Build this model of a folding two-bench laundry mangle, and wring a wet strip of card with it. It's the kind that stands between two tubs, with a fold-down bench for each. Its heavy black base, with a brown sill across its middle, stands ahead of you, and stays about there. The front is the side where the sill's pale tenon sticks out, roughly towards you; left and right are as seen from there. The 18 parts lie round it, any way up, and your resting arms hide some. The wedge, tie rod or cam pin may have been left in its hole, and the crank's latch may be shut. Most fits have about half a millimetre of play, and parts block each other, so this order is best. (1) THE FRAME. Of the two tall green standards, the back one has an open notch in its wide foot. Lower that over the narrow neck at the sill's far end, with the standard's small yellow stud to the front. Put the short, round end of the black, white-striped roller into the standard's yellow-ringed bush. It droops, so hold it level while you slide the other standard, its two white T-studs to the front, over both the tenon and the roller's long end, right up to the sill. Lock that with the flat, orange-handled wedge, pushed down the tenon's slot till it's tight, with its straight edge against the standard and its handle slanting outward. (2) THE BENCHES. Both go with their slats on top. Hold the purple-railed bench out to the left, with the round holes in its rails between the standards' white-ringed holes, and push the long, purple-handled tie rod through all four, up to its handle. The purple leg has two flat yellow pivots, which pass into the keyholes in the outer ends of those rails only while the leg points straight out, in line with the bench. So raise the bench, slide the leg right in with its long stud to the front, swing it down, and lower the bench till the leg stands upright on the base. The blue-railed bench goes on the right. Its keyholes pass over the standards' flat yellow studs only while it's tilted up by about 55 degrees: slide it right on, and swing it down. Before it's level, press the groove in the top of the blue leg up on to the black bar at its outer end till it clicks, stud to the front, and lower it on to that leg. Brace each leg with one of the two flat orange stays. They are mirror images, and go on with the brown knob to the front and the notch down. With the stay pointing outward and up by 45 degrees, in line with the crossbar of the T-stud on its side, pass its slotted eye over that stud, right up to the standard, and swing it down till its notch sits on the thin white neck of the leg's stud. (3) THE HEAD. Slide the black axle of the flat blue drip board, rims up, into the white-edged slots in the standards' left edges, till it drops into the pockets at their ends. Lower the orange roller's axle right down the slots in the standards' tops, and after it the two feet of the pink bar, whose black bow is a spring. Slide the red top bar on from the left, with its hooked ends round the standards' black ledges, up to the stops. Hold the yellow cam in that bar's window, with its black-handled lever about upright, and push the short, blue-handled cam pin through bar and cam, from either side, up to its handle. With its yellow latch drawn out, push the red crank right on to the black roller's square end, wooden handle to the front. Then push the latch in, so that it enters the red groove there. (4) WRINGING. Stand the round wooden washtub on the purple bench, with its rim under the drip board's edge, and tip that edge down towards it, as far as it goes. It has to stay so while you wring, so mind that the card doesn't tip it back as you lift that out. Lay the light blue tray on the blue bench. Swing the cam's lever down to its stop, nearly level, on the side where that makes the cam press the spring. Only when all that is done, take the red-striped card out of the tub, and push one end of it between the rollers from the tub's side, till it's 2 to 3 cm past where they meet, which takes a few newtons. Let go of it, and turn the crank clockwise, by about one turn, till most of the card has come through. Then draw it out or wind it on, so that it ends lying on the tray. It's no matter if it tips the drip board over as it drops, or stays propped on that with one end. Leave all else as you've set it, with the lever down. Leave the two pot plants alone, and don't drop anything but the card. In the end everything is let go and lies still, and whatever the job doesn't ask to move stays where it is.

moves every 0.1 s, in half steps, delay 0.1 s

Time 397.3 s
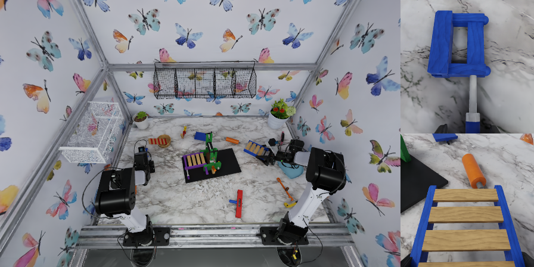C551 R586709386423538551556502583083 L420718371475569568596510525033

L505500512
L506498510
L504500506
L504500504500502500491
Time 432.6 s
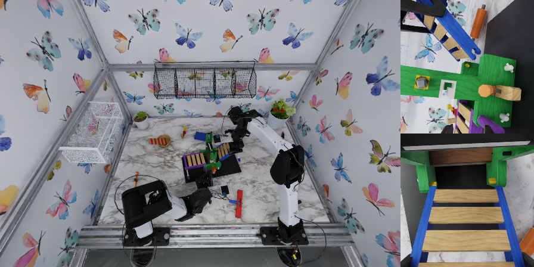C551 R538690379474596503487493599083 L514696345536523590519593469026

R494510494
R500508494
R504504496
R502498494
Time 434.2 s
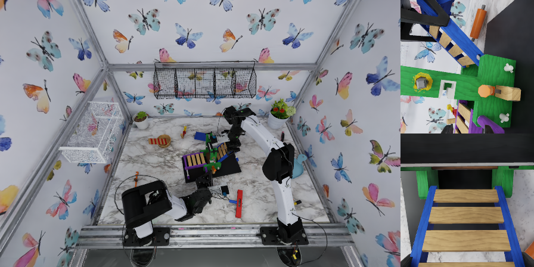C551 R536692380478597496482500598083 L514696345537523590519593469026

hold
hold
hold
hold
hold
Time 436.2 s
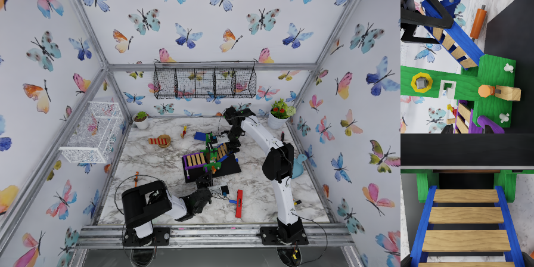C551 R535694380475597494481501598083 L514696345537523590519593469026

R496504500
R496504500
R498504500
R498504500
R498504500
hold
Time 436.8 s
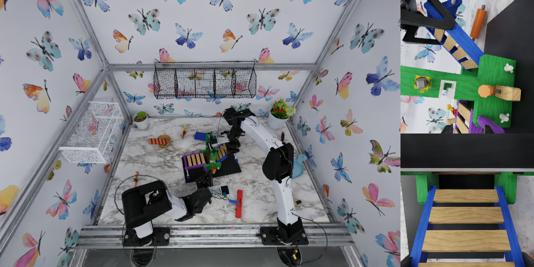C551 R535695380475597494481501598083 L514696345537523590519593469026

hold
hold
hold
R498500504502498510490
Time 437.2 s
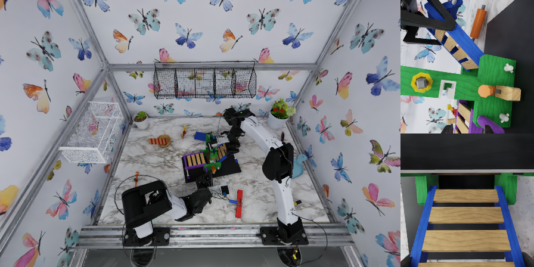C551 R535695380475597494482502598083 L514696345537523590519593469026

R498500510501496522490
R500502510499496528490
R498504508496496532490
R498504508498494534490
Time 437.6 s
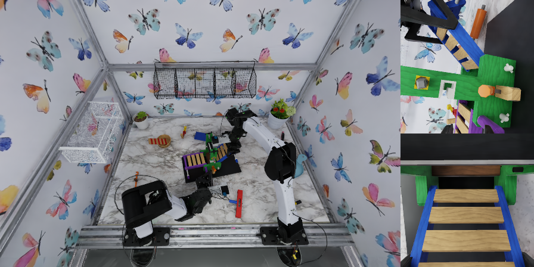C551 R535696380468595493482501598083 L514696345537523590519593469026

R498504508498494532490
R498504506498494532490
R498504506498496532490
R500504506498496532490
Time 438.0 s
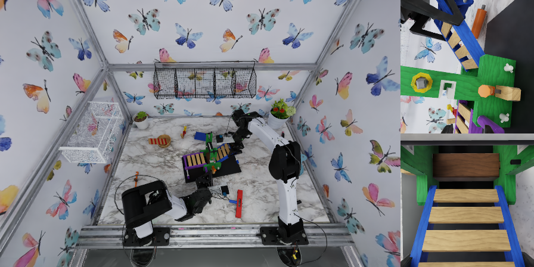C551 R537697380456589490482502598083 L514696345537523590519593469026

R500504506498496532490
R500504506498496532490
R500504506498496532490
R500504506499496530490
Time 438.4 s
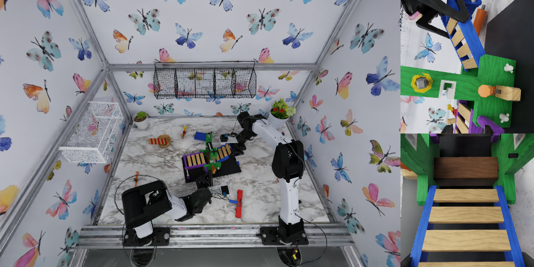C551 R538699381444582488482502598083 L514696345537523590519593469026

R500504506499496530490
R500506504498496532490
R498506504496496536490
R498508504496496536490
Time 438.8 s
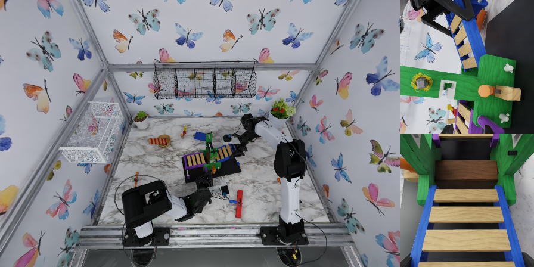C551 R539701381435575487481501598083 L514696345537523590519593469026

R498508504494496538490
R498510504494498536490
R500510502494498536490
R498506502495498528490
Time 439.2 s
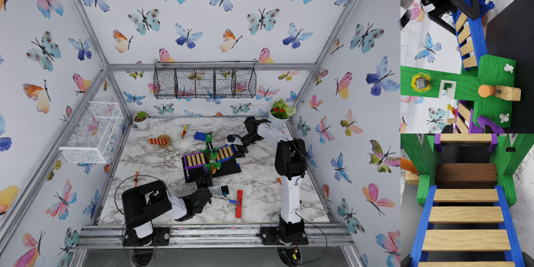C551 R540703381427566485481501598083 L514696345537523590519593469026

R498508502495498528490
R498510502493500528490
R500508500493500526490
R500510500493500526490
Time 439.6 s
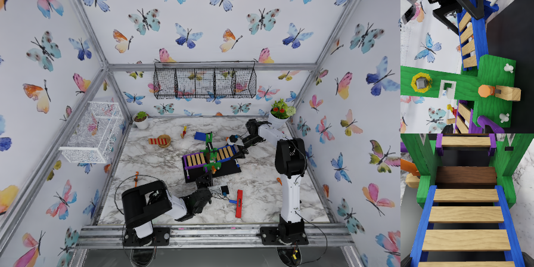C551 R540704381421559484480501598083 L514696345537523590519593469026

R500512502493500526490
R500512500493500524490
R500508500495500520490
R500504500495500514490
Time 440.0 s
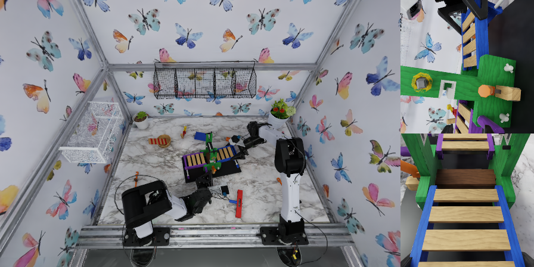C551 R540706381417552483480501598083 L514696345537523590519593469026

R500504500498500510490
R500504500496500510490
R500504500496500510490
R498502500496500508490
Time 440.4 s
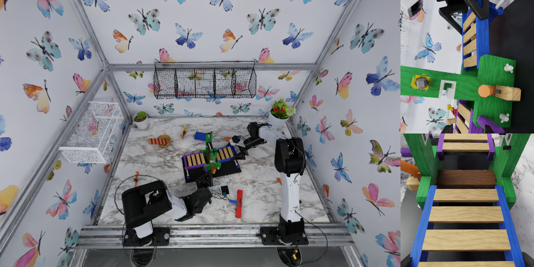C551 R540706381415550482480501598083 L514696345537523590519593469026

hold
hold
hold
hold
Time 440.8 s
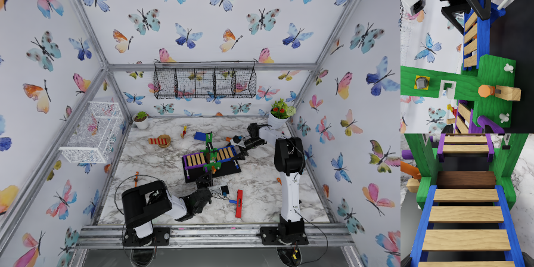C551 R540707381414548482480502598083 L514696345537523590519593469026

R500500500500500502490
R502502500500500506490
R500504500500500508490
R500504500500500510490
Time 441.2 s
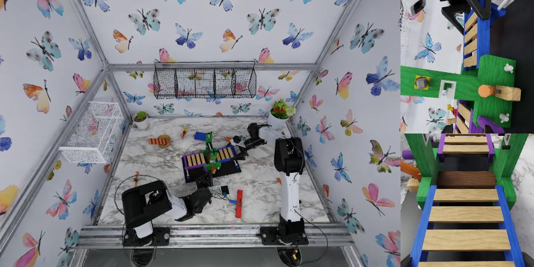C551 R540707381414547482480502598083 L514696345537523590519593469026

R500504500500500510490
R500504500500500510490
R500504500500500510490
R500504500498500510490
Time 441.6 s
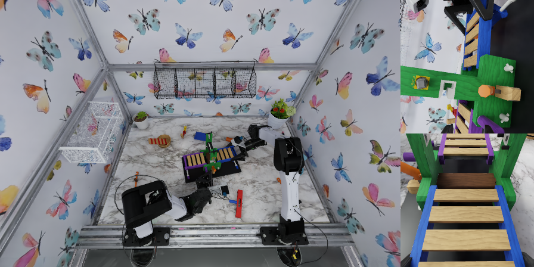C551 R540708381411542481480501598083 L514696345537523590519593469026

R500504500498500510490
R498504500498500510490
R500502498500500506490
hold
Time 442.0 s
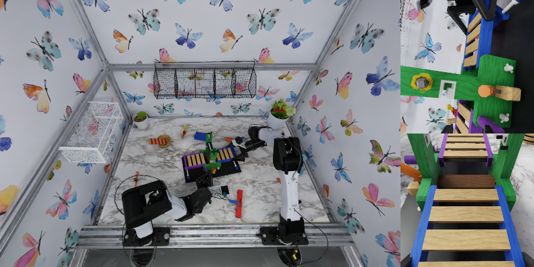C551 R540708381409538481480502598083 L514696345537523590519593469026

hold
hold
R500500498500500500514
R498500500500500500513
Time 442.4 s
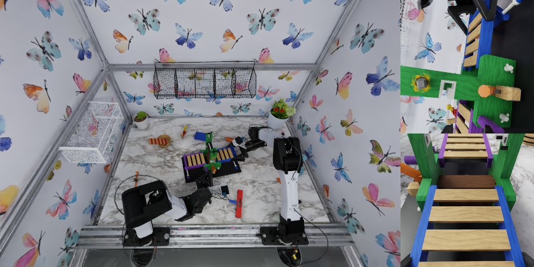C551 R540709381409537481480502598083 L514696345537523590519593469026

R500500500500500500512
R500502498
R514496499 L510496498496506510500
R528490497496498498500 L520490499491512520500
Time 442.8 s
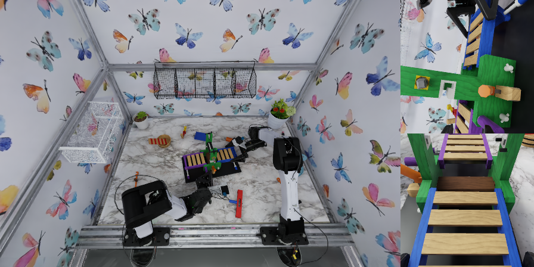C551 R540708381409537481480501598094 L514696345537523590518593469026

R542484502498500496500 L548496508487518523473
R550482510 L569510519485522527473
R548486508 L575534520485524531491
R532496502496498496500 L575558520482526535500
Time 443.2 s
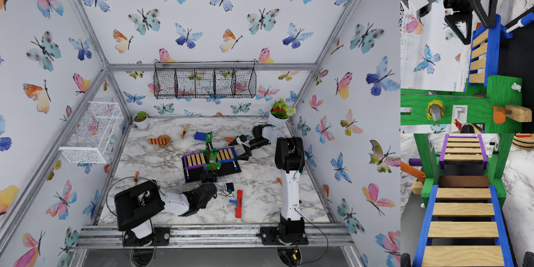C551 R545705383408536483481500598094 L522691348542528587513593465000

R516506493494496494500 L575568520482526535500
R507510486494496494500 L573564521483526531500
R504510490496496494500 L573556525485524525500
R506510494498496494500 L573554527487522521500
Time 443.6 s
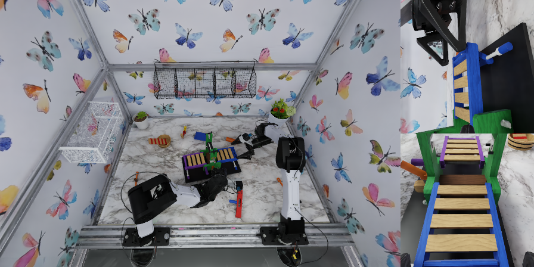C551 R548704383408535483482500598094 L534697352547539579498590457000

R504510494496496492500 L567554529489518518500
R504510496498498492500 L547564520491514518500
R504506496498498494500 L527568513491510516500
R504504498 L514566509493508514500
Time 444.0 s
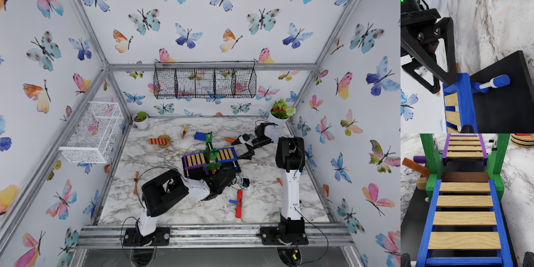C551 R548705383409536481480501598094 L543702357550544574490588454000

L510558508495506512500
L511542513498504508500
L515530515
L517522517
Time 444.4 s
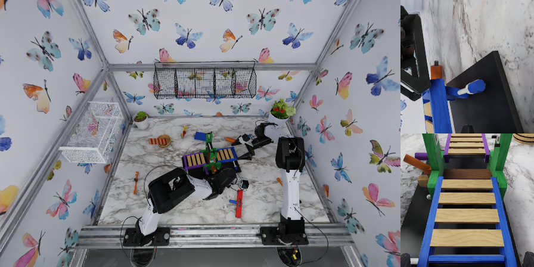C551 R549705382409538481480502598094 L544709358549549572485586452000

L517522517
L515524517
L515524519
L511522515
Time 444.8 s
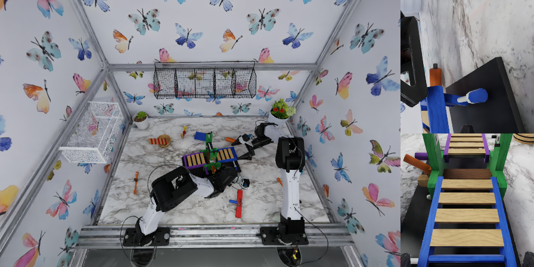C551 R549705382409538481480502598094 L546710360549549572485586451000

L510518508
L508516504
L508514504
L508514502
L508516502
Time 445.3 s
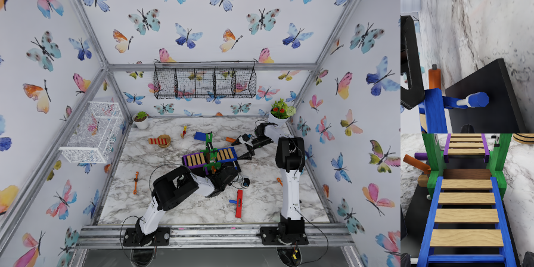C551 R549705383409538481480502598094 L546711361549549572485586452000

L504514502
L502508502
hold
hold
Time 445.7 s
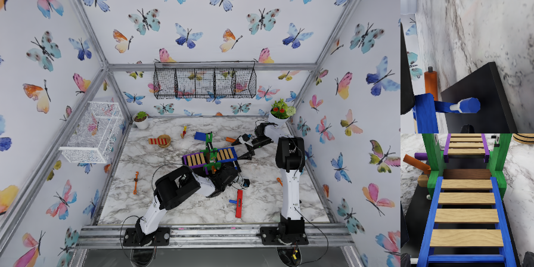C551 R549705383409538481480502598094 L547713361549550572484586452000

hold
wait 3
L502502498500500502500
L504504496500500506500
L504504496500500508500
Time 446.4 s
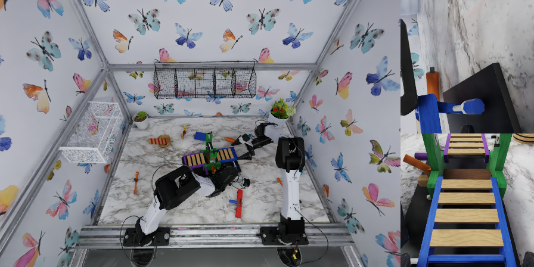C551 R549705383409538481480502598094 L547712361550549572484586452000

L504508494500500510500
L502514490497500512500
L500516492497500514500
L502516494497500512500
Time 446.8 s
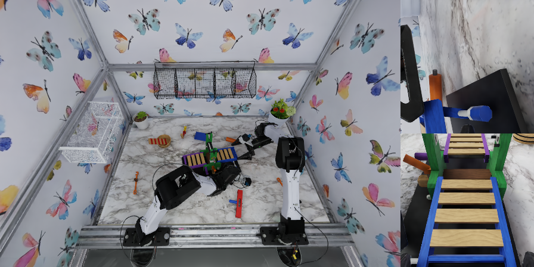C551 R549705383409538481480502598094 L549712362549549572483586452000

L506514494498500510500
L506514492498498508500
L508514492498498508500
L510512492500498508500
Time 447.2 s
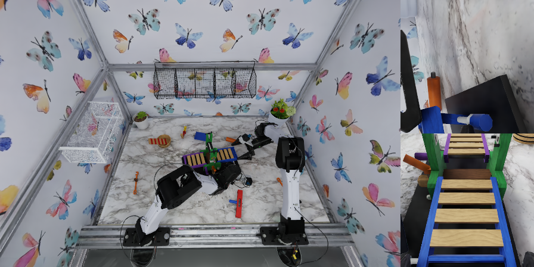C551 R549705383409538481480502598094 L550712363549550571481586452000

L508512492500498506500
L502512492498498506500
L496512490498498506500
L496512490498498506500
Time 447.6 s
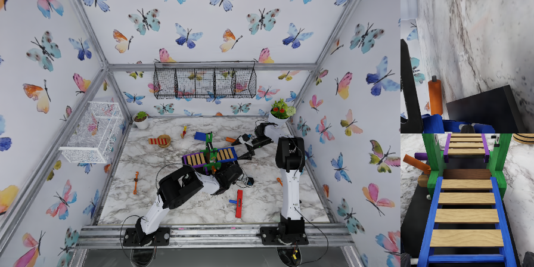C551 R549705383409538481480502598094 L552712363549550571481586453000

L496512490498498506500
L496512490498498506500
L496512492498498506500
L496512494
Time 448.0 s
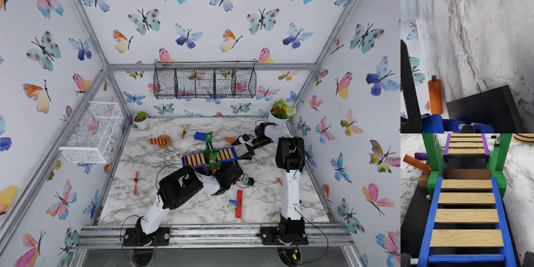C551 R549705383409538481480502598094 L552712363548551572480586453000

L496512494
L496512496
L496512496
L496510496
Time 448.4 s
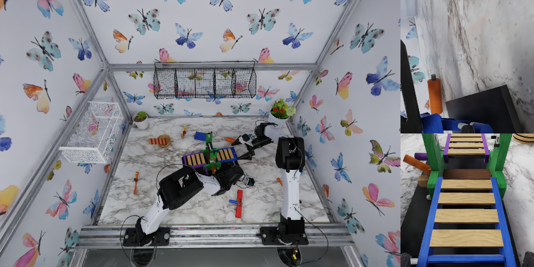C551 R549705383409538481480502598094 L552712362547551572480586453000

L496510496
L496510496
L496510496
L496510496
L496510496
L496510496
L486504497500500500500
L478498499500498498500
L470504499
L466508498
L472506497
L482508497
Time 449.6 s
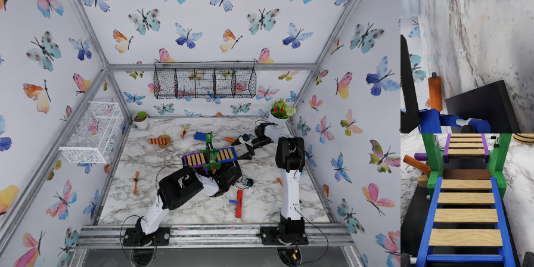C551 R548705383409538481480502598094 L551712362548548573483587454000

L490512498
L490512498
L496510500
L500510504
L504510506
L508510506
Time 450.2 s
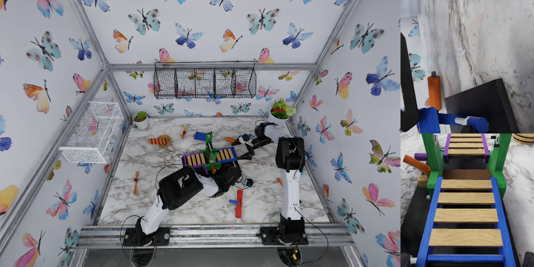C551 R548705383409538481480502598094 L550713362548549573483587453000

L506510504
L504510500
L504510498
L504510498
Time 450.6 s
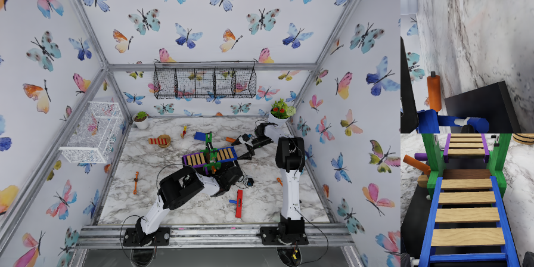C551 R548705383409538481480502598094 L551713362546549574483587453000

L504510498
L502510498
L502510498
L502510498
L492500500
L482492499
L476494497
L474498493
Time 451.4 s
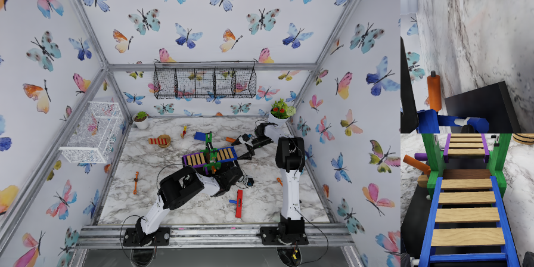C551 R548705383409538481480502598094 L551713362546549574483587453000

L472498493
L478502497
L484506499
L494490508
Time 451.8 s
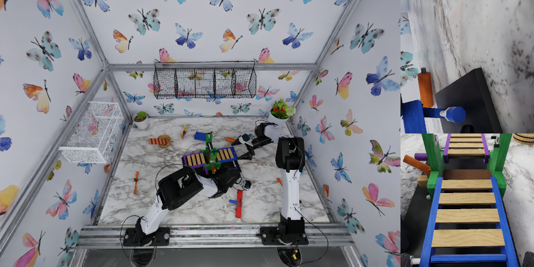C551 R548705383409538481480502598094 L547717360545553572479584451000

L503476514506500492500
L503476514506500492500
L503476514506500492500
L503476514506500492500
L503476514506500492500
L501476514506500492500
L503476512506500492500
